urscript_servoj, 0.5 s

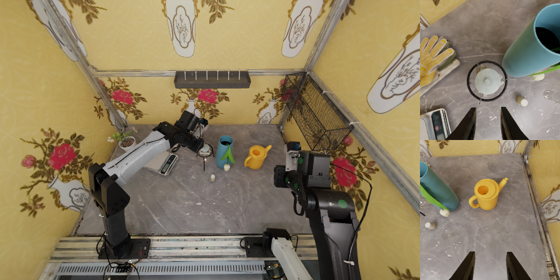R joints -5 46 69 -68 -1 0, 212 -324 293, 70 -6 -71, -8 -100 0, 34. L joints -38 113 111 -54 1 1, 401 -6 216, 43 -35 -83, -63 -78 0, 27. Camera -60 -59 800, 64 0 -77, -1 -100 -1
servoj([-0.0893, 0.8068, 1.1991, -1.1795, -0.0111, -0.0053]) # right
rq_move(156) # right
servoj([-0.6579, 1.9736, 1.9343, -0.9359, 0.0154, 0.0238]) # left
rq_move(177) # left

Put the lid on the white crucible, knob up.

halt
